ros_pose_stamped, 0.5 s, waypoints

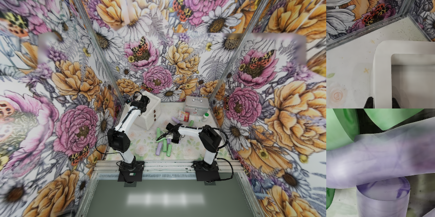R 208 -66 22, -1 0 -100, 97 -26 -1, 24. L 387 309 263, 44 59 -68, 86 -50 11, 17. Camera -128 55 901, 65 -1 -76, -1 -100 1
right_pose: {position: {x: 0.2075, y: -0.0665, z: 0.0222}, orientation: {x: -0.794, y: -0.608, z: 0.002, w: 0.002}}
right_gripper: {position: 0.0240}
left_pose: {position: {x: 0.3874, y: 0.3094, z: 0.2628}, orientation: {x: -0.783, y: -0.475, z: -0.372, w: 0.153}}
left_gripper: {position: 0.0172}

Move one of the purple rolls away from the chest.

right_pose: {position: {x: 0.2051, y: -0.0631, z: 0.0194}, orientation: {x: -0.794, y: -0.607, z: 0.005, w: 0.001}}
right_gripper: {position: 0.0095}
left_pose: {position: {x: 0.3873, y: 0.3095, z: 0.2628}, orientation: {x: -0.782, y: -0.475, z: -0.372, w: 0.153}}
left_gripper: {position: 0.0031}
